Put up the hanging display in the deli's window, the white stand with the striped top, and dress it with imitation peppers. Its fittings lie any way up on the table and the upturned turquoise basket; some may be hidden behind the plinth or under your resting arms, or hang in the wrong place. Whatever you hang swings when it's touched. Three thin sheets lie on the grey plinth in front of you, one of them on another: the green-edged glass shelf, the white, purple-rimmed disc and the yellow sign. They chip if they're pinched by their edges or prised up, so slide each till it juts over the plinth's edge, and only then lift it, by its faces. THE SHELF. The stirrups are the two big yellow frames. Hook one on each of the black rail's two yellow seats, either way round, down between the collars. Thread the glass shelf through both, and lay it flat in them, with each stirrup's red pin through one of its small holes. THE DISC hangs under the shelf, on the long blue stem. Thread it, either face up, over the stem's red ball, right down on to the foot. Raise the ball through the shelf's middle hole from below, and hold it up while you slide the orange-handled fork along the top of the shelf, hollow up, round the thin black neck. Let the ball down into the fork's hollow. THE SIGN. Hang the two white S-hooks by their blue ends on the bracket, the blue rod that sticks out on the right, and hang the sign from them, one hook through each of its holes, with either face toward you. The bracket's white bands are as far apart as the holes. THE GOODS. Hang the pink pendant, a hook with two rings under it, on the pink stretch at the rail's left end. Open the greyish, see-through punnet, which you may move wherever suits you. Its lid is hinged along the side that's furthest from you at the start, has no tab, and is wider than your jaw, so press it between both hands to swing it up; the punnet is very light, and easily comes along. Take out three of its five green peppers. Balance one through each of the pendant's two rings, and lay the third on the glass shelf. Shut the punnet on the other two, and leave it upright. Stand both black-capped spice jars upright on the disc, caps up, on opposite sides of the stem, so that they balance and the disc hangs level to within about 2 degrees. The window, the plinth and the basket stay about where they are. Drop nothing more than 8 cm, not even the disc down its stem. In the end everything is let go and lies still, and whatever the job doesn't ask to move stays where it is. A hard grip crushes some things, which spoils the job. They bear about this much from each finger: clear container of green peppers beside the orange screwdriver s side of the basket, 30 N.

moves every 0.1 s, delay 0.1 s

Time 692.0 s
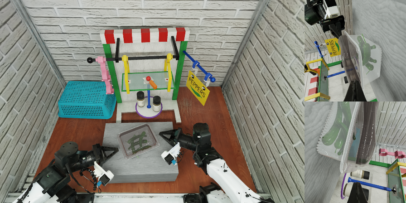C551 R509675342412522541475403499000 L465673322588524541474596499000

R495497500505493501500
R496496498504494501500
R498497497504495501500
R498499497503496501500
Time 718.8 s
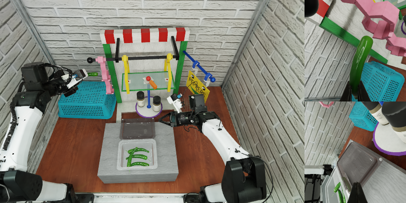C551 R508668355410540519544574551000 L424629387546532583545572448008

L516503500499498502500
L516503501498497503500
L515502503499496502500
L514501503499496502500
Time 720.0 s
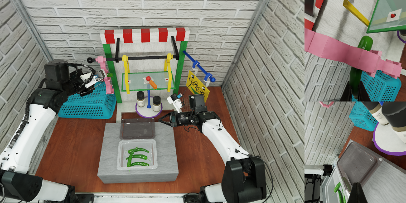C551 R508668355410540519544574551000 L440630388541537583540575447008

L500500500500495506500
L500499501500496507500
L500498501500496507500
L500498501500496508500
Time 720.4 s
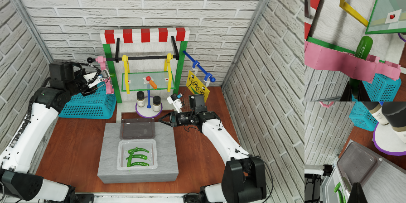C551 R508668355410540519544574551000 L442630388537539584538577448008

L498500500500496506500
L496500500500497505500
L494502501500497504500
L495503501500498503500
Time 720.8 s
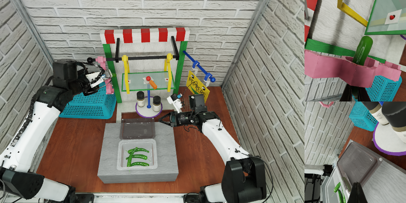C551 R508668355410540519544574551000 L442630388534541585536578448008

L496503501500498502500
L496505501
L497506501
L497508501
L497509501
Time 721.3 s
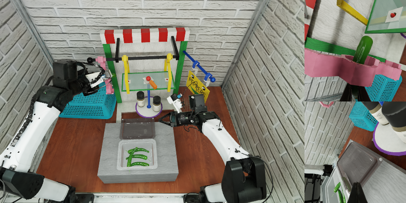C551 R508668355410540519544574551000 L442630388533542585536578448008

L497508501
L497504500
L497503500
L497503499
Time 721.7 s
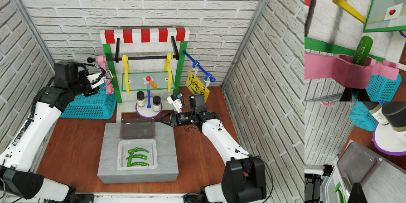C551 R508668355410540519544574551000 L442632388533542585536577448008

L496503498
L497503498
L497503498
L497503497
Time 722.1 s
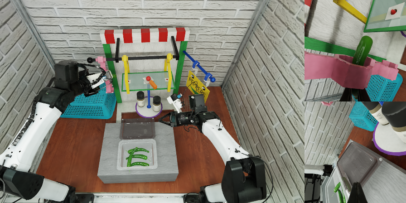C551 R508668355410540519544574551000 L442632389533541585536578449008

L498503498
L498502499
L499502499
L499502499
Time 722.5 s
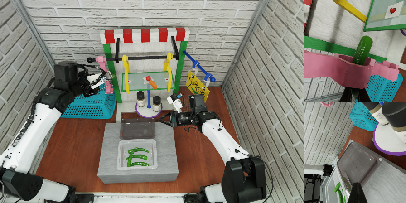C551 R508668355410540519544574551000 L442632388532541585535578449008

L499502499
L499502499
L500502499
L500502499
L500502499
L499502499
L500502499
L500502500
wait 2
L500502500500500501514
L500502500500500501507
hold
L502495502
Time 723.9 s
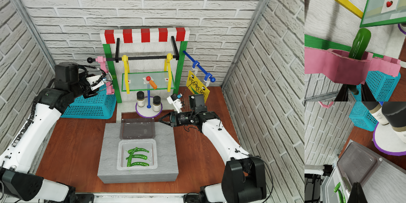C551 R508668355410540519544574551000 L441634387530544584534578447016

L502493503503501499500
L502493503503501499500
L502493503503501499500
L502493502503501499509
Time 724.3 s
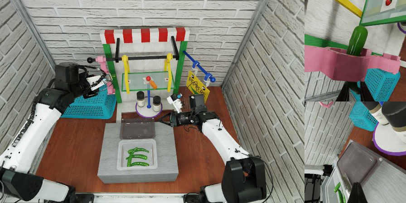C551 R508668355410540519544574551000 L441634387530544585534578447015

L502493502503501499509
L502495502502501499505
L502496501
L501498500
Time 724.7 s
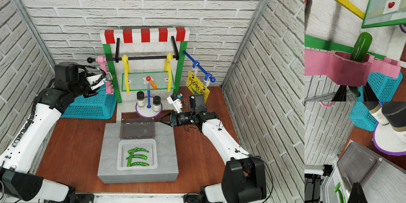C551 R508668355410540519544574551000 L441633388531542585534579449024

hold
L500500500500500499520
L500501500500500500520
L500501500500500500511
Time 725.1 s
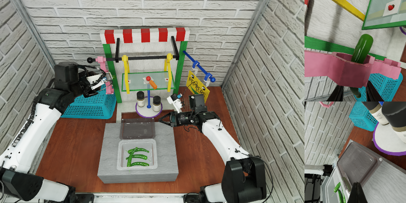C551 R508668355410540519544574551000 L441633388532542585534579449038

hold
hold
L499502500
L499502500
L499502500
L499502500
L499502500
L500502500
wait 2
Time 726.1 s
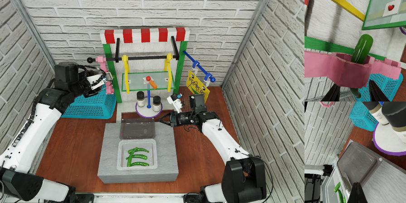C551 R508668355410540519544574551000 L441633388532542585534579449043

hold
L498498495
L496496490
L495493486
L494490481
L493486476
L492487474
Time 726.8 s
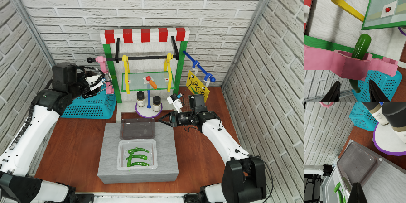C551 R508668355410540519544574551000 L441630385532540586534579450043

L492491476
L492493478
L492495482
L493496484
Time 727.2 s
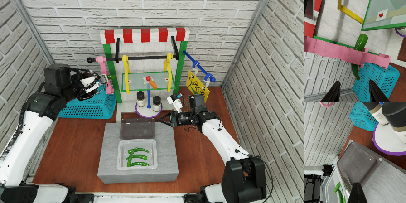C551 R508668355410540519544574551000 L440627379533540586534580450043

L493496486
L493495486
L493493486
L493492486
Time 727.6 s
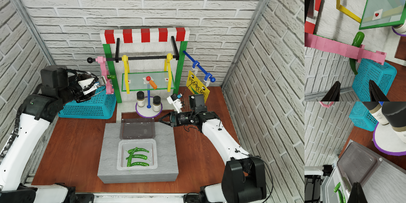C551 R508668355410540519544574551000 L439627376533541585534579449043

L494493488
L495493491
L496494493
L496494495
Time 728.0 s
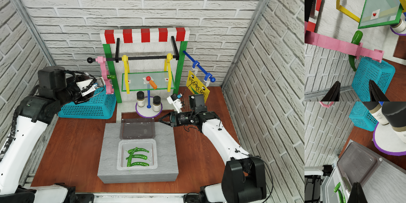C551 R508668355410540519544574551000 L438627374533542585534579448043

L496493495
L496493495
L497493495
L498492496
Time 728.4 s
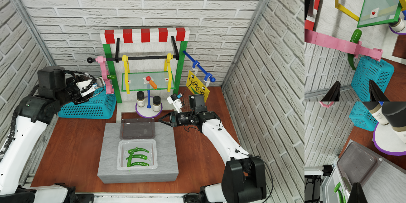C551 R508668355410540519544574551000 L437627374532543585534578448043

L499495498
hold
hold
L500502501
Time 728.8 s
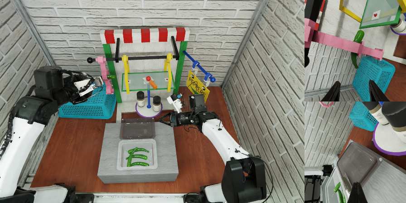C551 R508668355410540519544574551000 L437624373532541585534579449043

L500502501
L500502501
L500502501
L500502501
hold
L500502501
hold
L506511493492496498495
L511519485485492495495
L514527478479488494493
L516530475477486493493
L513534474475484493493
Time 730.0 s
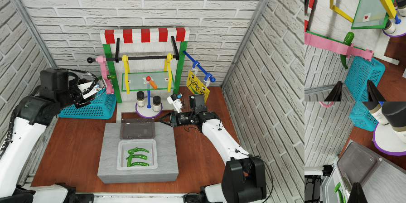C551 R508668355410540519544574551000 L441629368531550581539571441036

L511536473474482493494
L511536472474481494500
L512535471474481494500
L512534471474481495500
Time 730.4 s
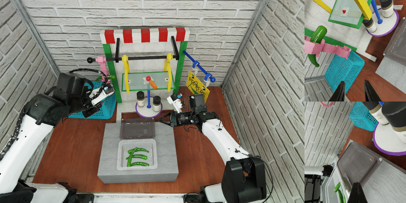C551 R508668355410540519544574551000 L447638360526566570551553432029

L512533470474481495500
L513532469475481495500
L514531467475481496500
L515530467475481496500
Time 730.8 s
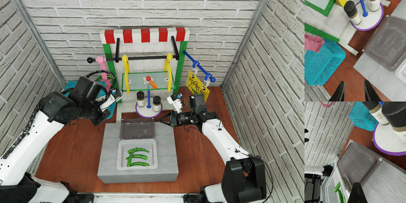C551 R508668355410540519544574551000 L454649349522582553564529429029

L516528467475481497500
L517528466475481497500
L518527464474482497500
L519527463474482497500
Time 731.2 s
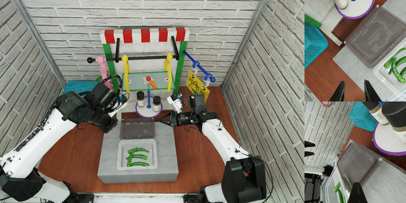C551 R508668355410540519544574551000 L460656341519590539574513434029

L520526463474482497500
L521525464475483498500
L519524466476485499500
L515522471480487501500
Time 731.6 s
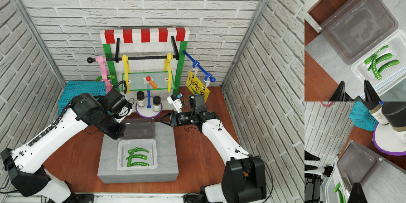C551 R508668355410540519544574551000 L467662332520596520583495445029

L510522475483489502500
L507521478485491503500
L505521481487493503500
L506519485489495503500
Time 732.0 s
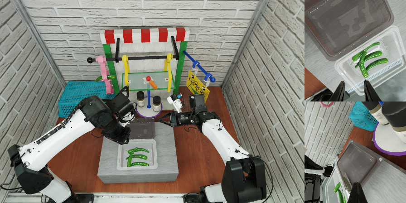C551 R508668355410540519544574551000 L472666326521597508588485455029

L505518486491496504500
L505516488492497504500
L504516488492497504500
L503515489493497504500
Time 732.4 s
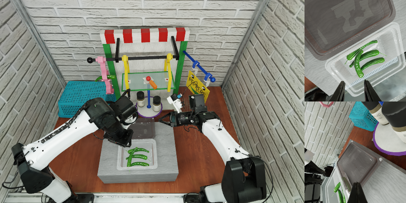C551 R508668355410540519544574551000 L474669323521598503590481460029

L502516489493497504500
L501514490494498504500
L499512492495499504500
L498510493496500505500
